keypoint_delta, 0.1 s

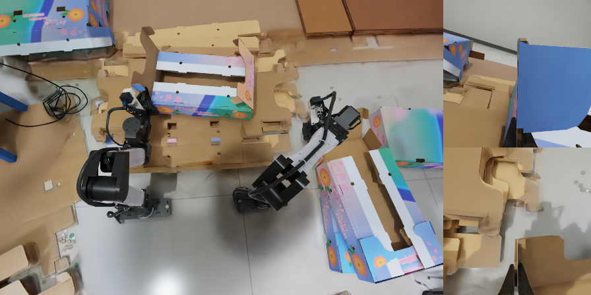R 357 846 419, -1 81 58, 99 -9 14, 3. L -260 792 529, 2 -13 99, 95 -30 -6, 3. Camera 1017, 3 93 36, 100 -3 0

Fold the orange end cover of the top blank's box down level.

R511499500489501497480503498 L500496500493503500502500499
